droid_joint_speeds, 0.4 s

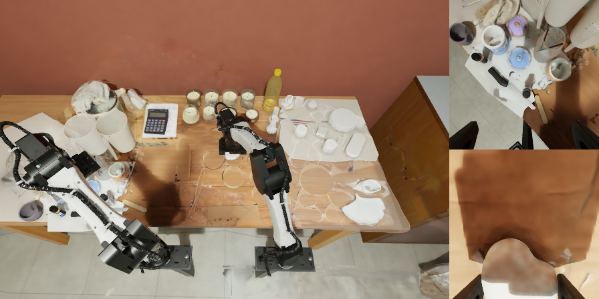R joints 25 130 104 -57 4 24, 430 -33 25, 14 0 -99, 2 -100 1, 68. L joints 51 77 92 -77 1 2, 187 450 281, 30 35 -88, 76 -66 0, 93. Camera -110 -14 948, 51 2 -86, 2 -100 -1

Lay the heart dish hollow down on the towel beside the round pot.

[-0.26, -0.26, -0.22, 0.00, -0.02, -0.14, 0.42, 0.00, 0.00, 0.00, 0.00, 0.00, 0.00, 0.00]
